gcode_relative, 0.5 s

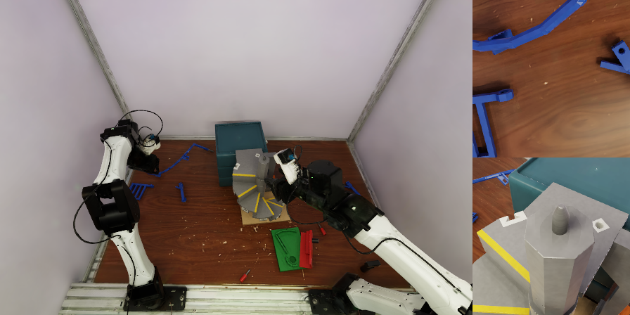R 291 -80 309, 70 56 -44, 63 -78 2, 56. L 422 394 153, 19 -9 -98, -28 -96 3, 56. Camera -110 35 874, 64 1 -77, 2 -100 0

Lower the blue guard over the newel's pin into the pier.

T1 G91 G1 X0.0 Y0.0 Z0.0 A0.0 B0.0 C0.0 S56.5
T2 G91 G1 X1.0 Y50.9 Z-26.3 A2.0 B4.1 C3.6 S56.7
